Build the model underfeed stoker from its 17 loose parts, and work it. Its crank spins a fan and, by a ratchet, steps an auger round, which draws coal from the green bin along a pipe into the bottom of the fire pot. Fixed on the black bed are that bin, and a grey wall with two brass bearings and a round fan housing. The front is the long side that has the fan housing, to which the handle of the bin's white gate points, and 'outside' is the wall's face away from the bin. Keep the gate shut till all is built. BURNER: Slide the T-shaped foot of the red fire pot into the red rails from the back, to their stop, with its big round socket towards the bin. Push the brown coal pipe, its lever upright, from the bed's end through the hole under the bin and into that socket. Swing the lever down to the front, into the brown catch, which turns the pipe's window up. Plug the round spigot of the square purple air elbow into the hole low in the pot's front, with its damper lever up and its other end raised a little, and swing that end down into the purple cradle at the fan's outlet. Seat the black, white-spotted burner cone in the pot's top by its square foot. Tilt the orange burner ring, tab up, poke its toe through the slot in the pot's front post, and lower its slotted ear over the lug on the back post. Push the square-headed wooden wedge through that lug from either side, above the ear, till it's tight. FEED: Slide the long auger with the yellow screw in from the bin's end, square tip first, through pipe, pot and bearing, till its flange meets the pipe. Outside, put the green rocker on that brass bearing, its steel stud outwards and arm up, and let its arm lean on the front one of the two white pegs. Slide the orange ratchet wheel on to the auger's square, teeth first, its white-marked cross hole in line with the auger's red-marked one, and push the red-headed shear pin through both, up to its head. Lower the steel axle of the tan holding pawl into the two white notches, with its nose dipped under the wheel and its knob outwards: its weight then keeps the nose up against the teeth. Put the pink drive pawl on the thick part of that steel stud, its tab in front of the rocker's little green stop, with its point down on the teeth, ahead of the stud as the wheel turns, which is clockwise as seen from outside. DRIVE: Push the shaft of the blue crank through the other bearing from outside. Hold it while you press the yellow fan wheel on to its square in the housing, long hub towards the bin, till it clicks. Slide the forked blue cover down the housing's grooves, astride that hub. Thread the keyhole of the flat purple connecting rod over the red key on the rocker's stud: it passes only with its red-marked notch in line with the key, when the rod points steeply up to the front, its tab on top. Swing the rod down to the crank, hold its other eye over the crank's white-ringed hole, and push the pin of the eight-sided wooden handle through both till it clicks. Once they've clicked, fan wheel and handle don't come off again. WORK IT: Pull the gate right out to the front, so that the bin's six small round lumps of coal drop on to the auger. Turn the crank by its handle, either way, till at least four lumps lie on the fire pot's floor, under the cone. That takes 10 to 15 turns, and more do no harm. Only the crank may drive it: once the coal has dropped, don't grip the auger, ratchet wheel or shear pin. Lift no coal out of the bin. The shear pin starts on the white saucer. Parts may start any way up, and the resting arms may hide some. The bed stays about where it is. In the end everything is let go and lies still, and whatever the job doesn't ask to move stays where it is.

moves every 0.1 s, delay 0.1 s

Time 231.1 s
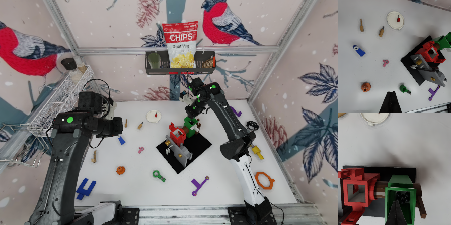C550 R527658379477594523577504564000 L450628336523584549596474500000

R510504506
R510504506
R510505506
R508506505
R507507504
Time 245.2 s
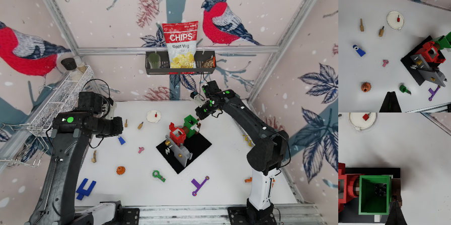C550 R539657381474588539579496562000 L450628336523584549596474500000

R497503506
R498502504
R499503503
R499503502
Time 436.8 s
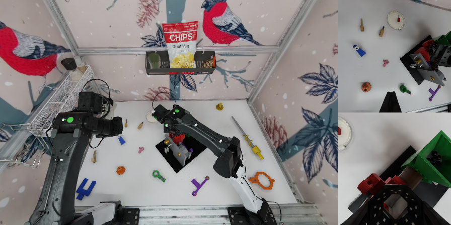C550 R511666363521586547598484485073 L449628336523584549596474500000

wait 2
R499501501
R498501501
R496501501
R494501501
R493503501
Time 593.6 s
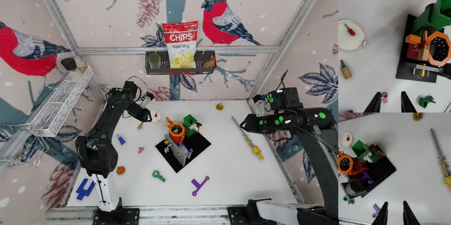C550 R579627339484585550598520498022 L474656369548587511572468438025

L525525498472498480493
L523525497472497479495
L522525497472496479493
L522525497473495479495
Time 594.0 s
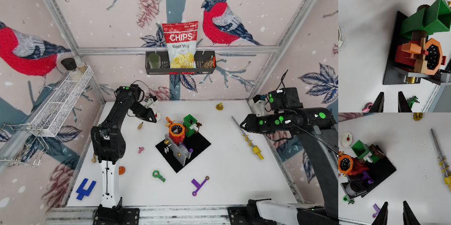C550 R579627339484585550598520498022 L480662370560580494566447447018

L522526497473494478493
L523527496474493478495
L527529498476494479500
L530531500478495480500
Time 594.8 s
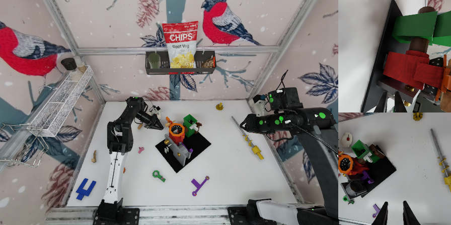C550 R579627339484585550598520498022 L490679370580554473549416477009

L529532500492502494491
L525532498492501496491
L522526498493500496500
L518518501495499496500
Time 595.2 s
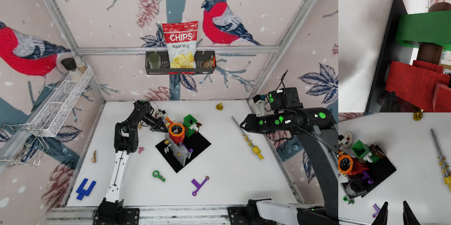C550 R579627339484585550598520498022 L497687369580551467546414479000

L516507501497499496500
L515498499498498496500
L512497499498498496500
L510496498498498496500
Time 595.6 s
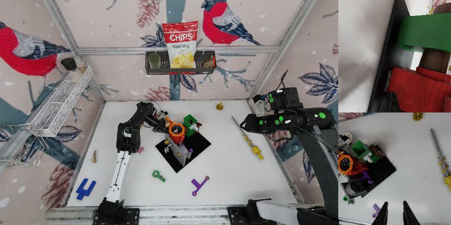C550 R579627339484585550598520498022 L501691368580550466546413481000

L507494501499499497500
L505495502
L505497502499499498500
L504501501498500499500
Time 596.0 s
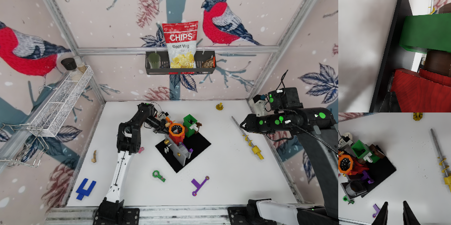C550 R579627339484585550598520498022 L501691369580550467546413480000

L503501500
L503502499
L503508496495500500500
L502509495495500500500
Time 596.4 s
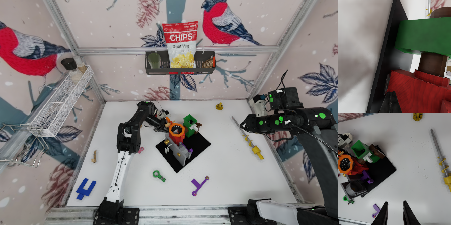C550 R579627339484585550598520498022 L502689370580550468545414478000

L502510495495500500500
L503510496495500500500
L503509496495500500500
L502510496495500500500
L503510495495500500500
L502510495495500500500
L502510496495500500500
L502510495495500500500
L503510495495500500500
L503511494495500500500
L503511492495500500500
L505512489495500500500
L506509488496500500500
L508502490
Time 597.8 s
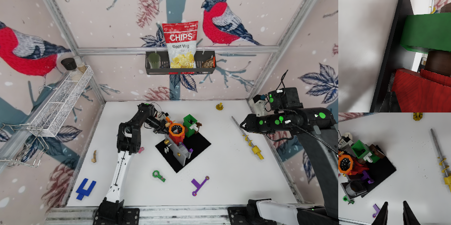C550 R579627339484585550598520498022 L502694367580550465547413483000

L509493493
L508488498
L509490498
L509493496
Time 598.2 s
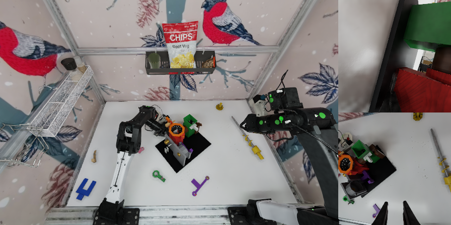C550 R579627339484585550598520498022 L503694365579550465546413482000

L508495495
L508494495
L509493495
L508493495
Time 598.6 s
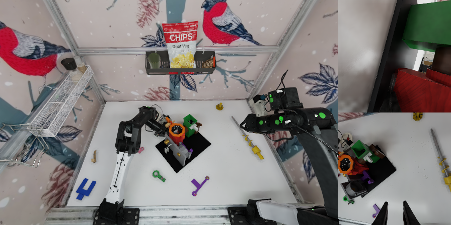C550 R579627339484585550598520498022 L503694364580550466547414481000

L508493495
L508493495
L508493495
L508493495
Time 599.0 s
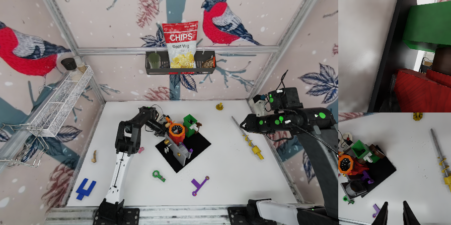C550 R579627339484585550598520498022 L504694365580550467547414481000

L508493494
L508493495
L507493495
L507493495
L507493494
L508493495
L507493495
L507493495
L506499494496502499500
L504506494494502500500
L501507497494502500500
L496513500493502500500
L491516501493501500500
L489514502493500501500
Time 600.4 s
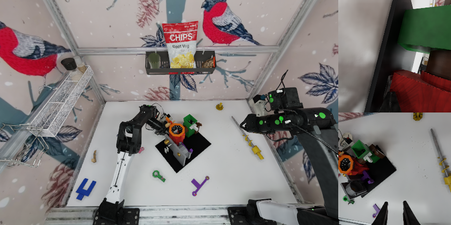C550 R579627339484585550598520498022 L504693366579550466546414480000

L488510501494500501500
L489508503495499501500
L492510499495500501500
L495512495494500501500
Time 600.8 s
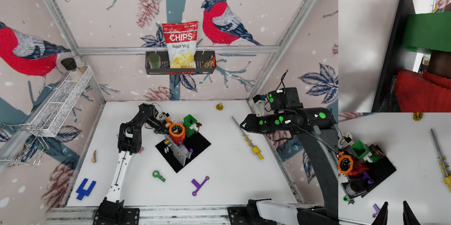C550 R579627339484585550598520498022 L502693368579550466546414480000

L496504497497500500500
L497496501501499500500
L497496501
L497496501
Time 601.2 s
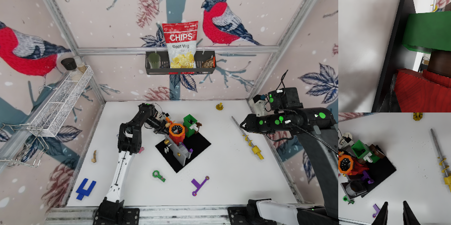C550 R579627339484585550598520498022 L502693368579550465547414481000

L498493503
L498492503
L498492503
L498492503
L498492503
L498492503
L498492503
L498492503
L498492503
L498492502
L498492502
L498493502
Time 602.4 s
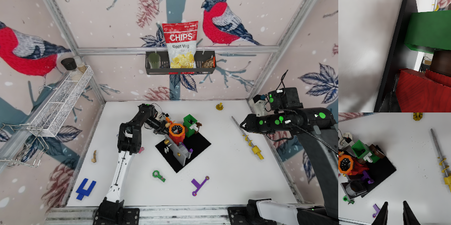C550 R579627339484585550598520498022 L501693368579551465547414480000

L498494502
L498495501
L498495501
L498495501
L498495501
L498495501
L498495501
L498495501
L498495501
L498496501
L499496501
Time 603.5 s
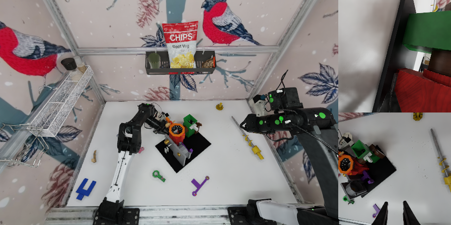C550 R579627339484585550598520498022 L501692368579551466547414479000

L499497500
hold
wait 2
R505506499501500498500 L494494500500498502500
R511512499501499495500 L488489501502497503500
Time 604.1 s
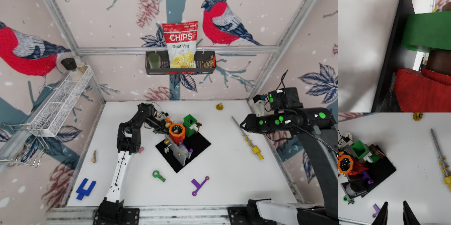C550 R579627339484585549598520498022 L501692368579551466547414480000

R518522497501498491506 L479479499505495506500
R525525498502498488506 L473471499508494508500
R526524499503497488500 L472471498509493510500
R527523500503496487507 L474471496511494510500
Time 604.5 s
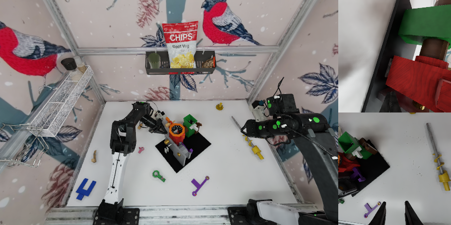C550 R584635337489588547599513499027 L494685366578556472553417480000

R528524501503496486507 L475475492510494511500
R529526500502495485500 L475477489509494512500
R522518501502496488500 L481486494507495509500
R523518502502496488506 L481485494507494509500
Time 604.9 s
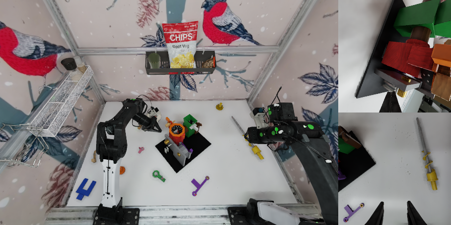C550 R593645335500589545600500501033 L486672361573567484562426475000

R525519502502496488506 L480484492506493510500
R529526499500496487500 L477480487506492511500
R523519500500496489500 L482481493506494509500
R522519501500495489506 L481480493507493509500
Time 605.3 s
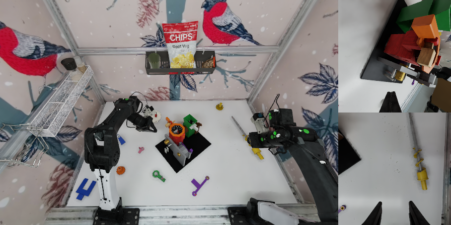C550 R599652335506590543600491504038 L481666357568573492569433474000

R524521501500495488506 L479482491506493510500
R528529499498495487500 L475481486506491511500
R522521499498496489500 L480483491505493509500
R523520501498496489507 L480481490505492509500
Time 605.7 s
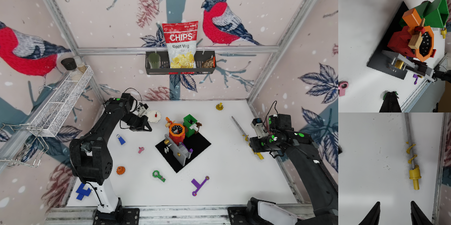C550 R606661334514591540598482508043 L475657353562578503576441474000

R525523501497495489507 L479482489505491509500
R529532499494495488500 L475480485505489510500
R523527499495496491500 L480484489504491508500
R522525500495495491505 L480482489504491509500
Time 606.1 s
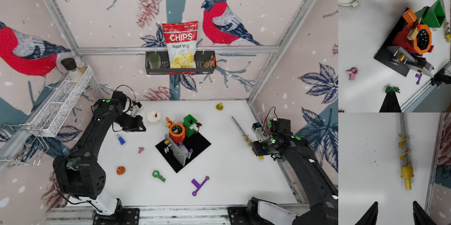C550 R614670332522591535595472513049 L468647347554583516583450476000

R524524501496495491505 L478483489503490509500
R527530499494495490500 L474480486504488510500
R521526499494496492500 L479483490503490508500
R517522501496496493500 L479481489504489508500
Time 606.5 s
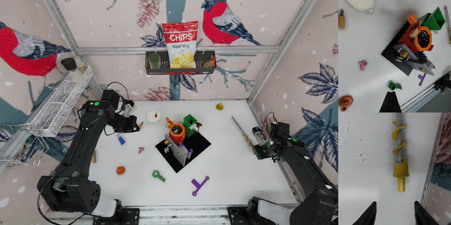C550 R620676332527591532593467517054 L463640343547585525588457481000

R516519503498496494500 L478481490504489508500
R516521502497497494500 L475478491505488508500
R513519500497498496500 L479478494506489507500
R509514501498498497500 L481480497506490507500
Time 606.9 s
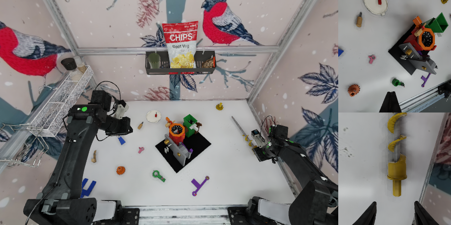C550 R624682332530590530590463521054 L457634338539586533592463488000

R506510501 L483485500505490507500
R504509501 L483488502505491506500
R503510499 L484489503505491506500
R503509498 L486489504505492505500
